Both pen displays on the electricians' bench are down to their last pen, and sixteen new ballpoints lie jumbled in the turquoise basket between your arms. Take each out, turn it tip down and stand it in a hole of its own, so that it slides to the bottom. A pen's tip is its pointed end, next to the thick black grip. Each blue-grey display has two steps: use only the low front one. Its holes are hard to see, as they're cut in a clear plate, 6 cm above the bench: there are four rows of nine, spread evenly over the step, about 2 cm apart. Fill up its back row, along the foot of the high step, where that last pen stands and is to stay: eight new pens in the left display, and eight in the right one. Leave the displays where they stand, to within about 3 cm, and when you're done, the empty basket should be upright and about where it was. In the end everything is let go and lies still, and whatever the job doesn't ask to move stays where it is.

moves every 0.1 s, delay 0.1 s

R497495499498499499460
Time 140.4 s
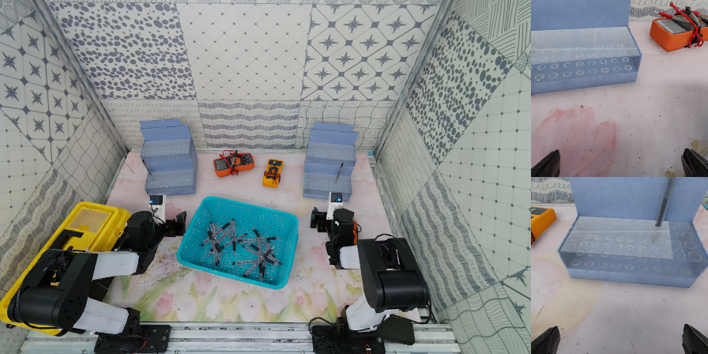C551 R555706379503543590600500497093 L414705377512545589599494489093

R493491498496498498460
R481476496491497495460
R470461496488495493479
R457455491485494491488
R453463482480496489500
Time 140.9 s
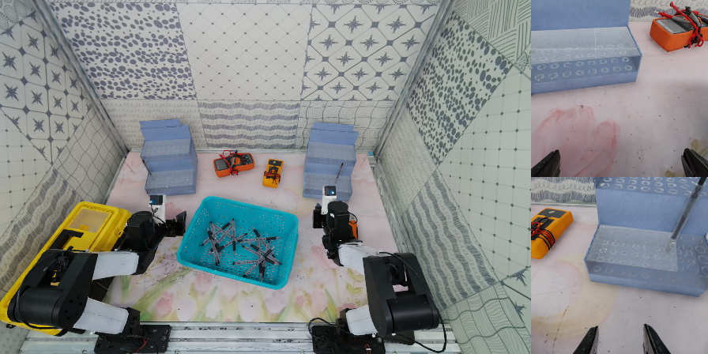C551 R544693380497546589600496505034 L414705377512545589599494489093

R459485476476498488500
R468498474476500488500
R477501475478502489500
R487504481483504491500
R483504483485503491500
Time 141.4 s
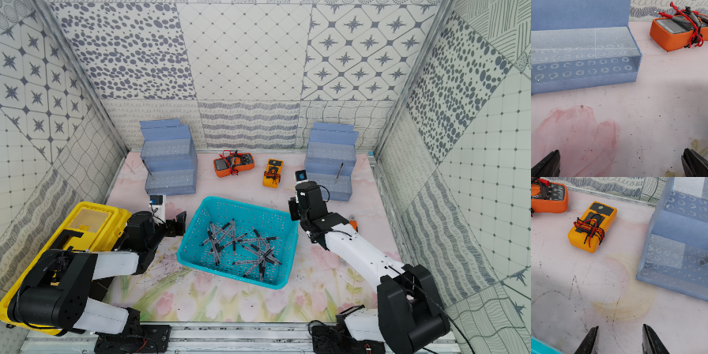C551 R525684375496564577598488516033 L414705377512545589599494489093

R478503484486502491500
R469500485486501491500
R466498485487501492500
R468500484487501491500
R470503483486501491500
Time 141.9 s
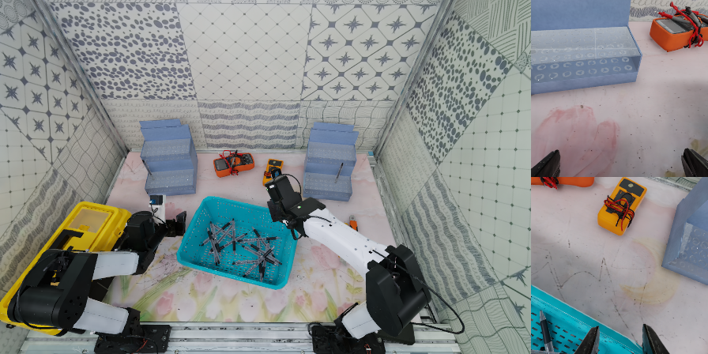C551 R509684370498576565596483523033 L414705377512545589599494489093

R470503483486501490500
R470503483486501490500
R470502483486500490500
R471505482486500490500
R472508482486500489500
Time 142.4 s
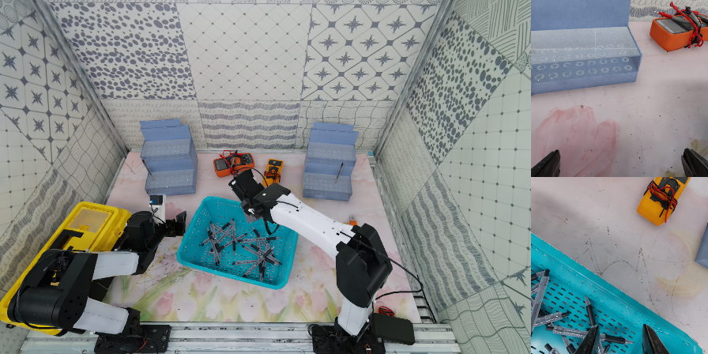C551 R491685367501585553593480531033 L414705377512545589599494489093

R472511481486500489500
R474515481485499489500
R480516481486499489500
R486515482487499490500
R491513483488499491500
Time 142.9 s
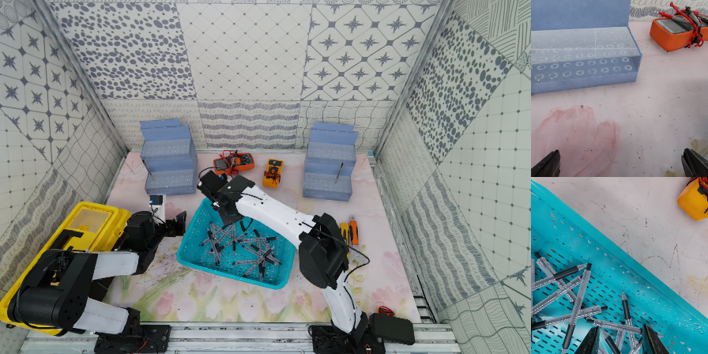C551 R475690364506591541589476538033 L414705377512545589599494489093

R497508486491500493500
R500508488491500493500
R501508489492500493500
R499508490492500494500
R500509489492499494500
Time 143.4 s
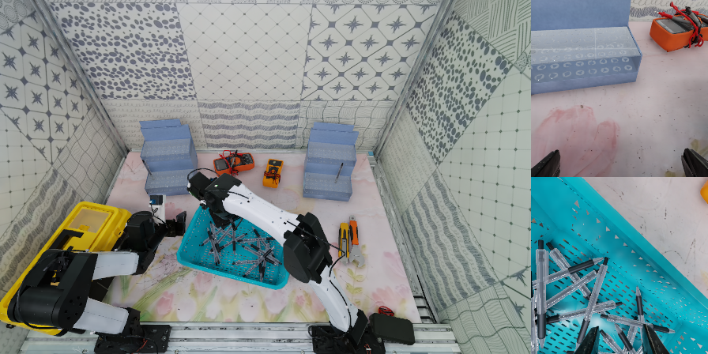C551 R471692362509594534588476542033 L414705377512545589599494489093

R500508489492499494500
R500507490493499494500
R501506490494499494500
R504506490494499494500
R505505490494499494500
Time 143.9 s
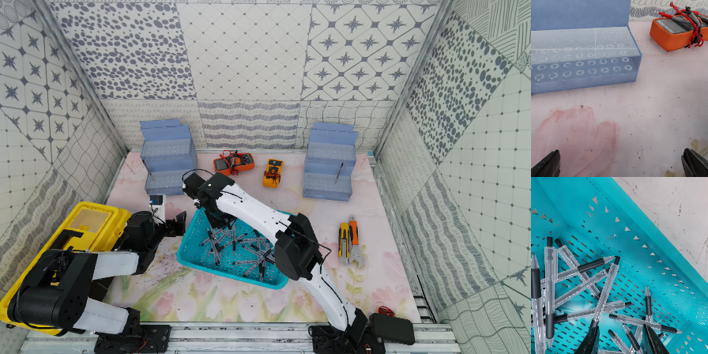C551 R469695361511595529587476544033 L414705377512545589599494489093

R505504492495500495500
R506503493496500495500
R507502492497500495500
R507502493497500496500
R506502493497500496500
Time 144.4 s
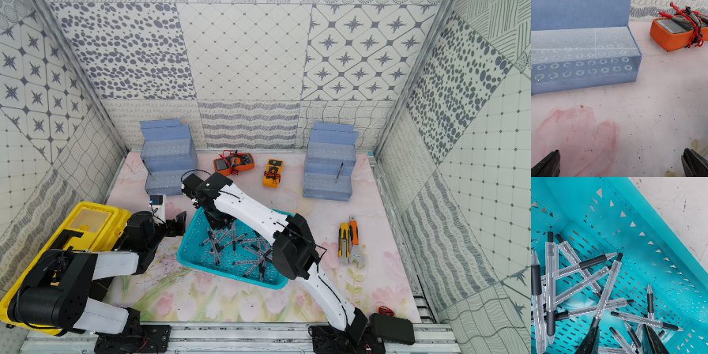C551 R469695361512595527586476545033 L414705377512545589599494489093

R505501495498500497500
R503501496
R502501498
hold
hold
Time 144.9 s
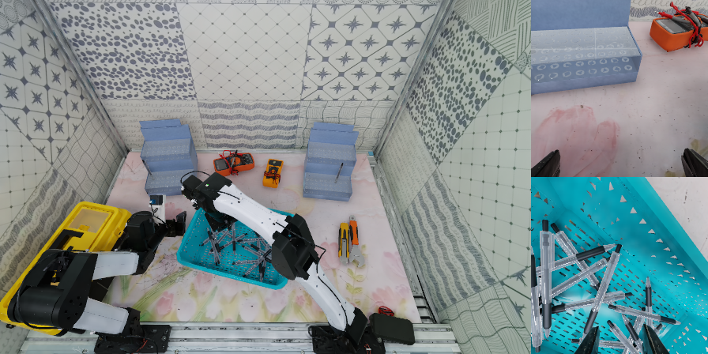C551 R470695359515596525585475546033 L414705377512545589599494489093

hold
R500498500499502502500
R499496500498503504500
R499494500497505506500
R499491500497506507500
R499492501498505506500
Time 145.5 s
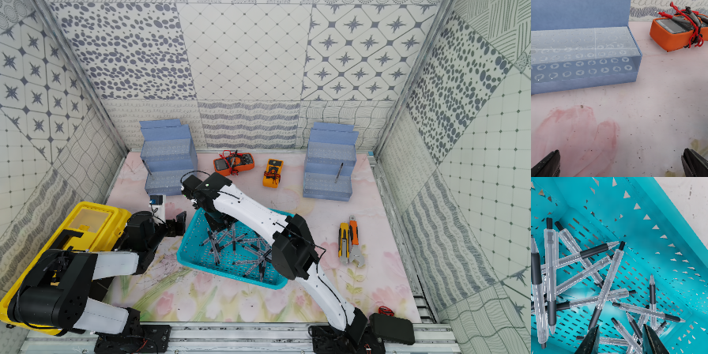C551 R469695358512597523587479544033 L414705377512545589599494489093

R500493502499504504500
R501494503499503503500
R501494503500502503500
R502496503
R502498503
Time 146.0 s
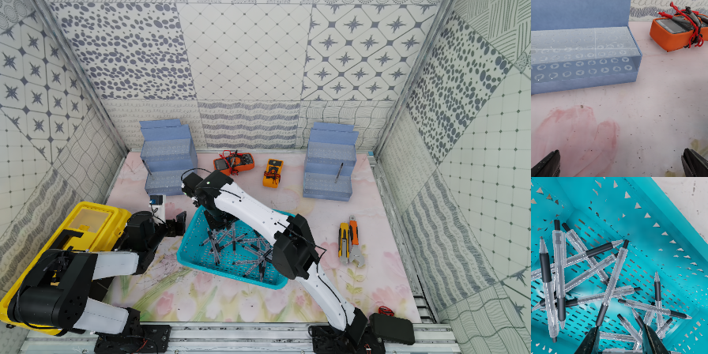C551 R469694358510597521589482542033 L414705377512545589599494489093

R502498503
R501498502
R500497501
R499496501
R499496501
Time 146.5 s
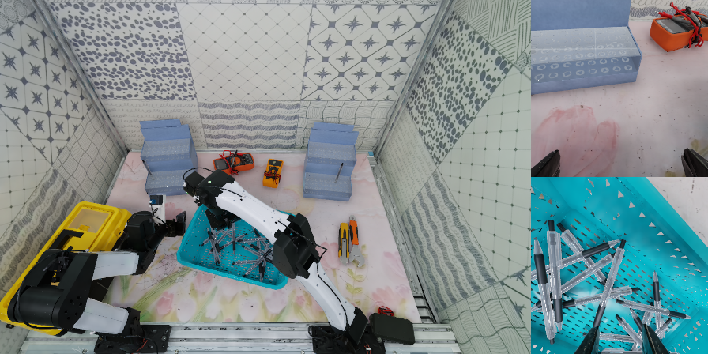C551 R470694358510597520589482541033 L414705377512545589599494489093

R499496501
R499496500
R499495500
R500495500
R500495500
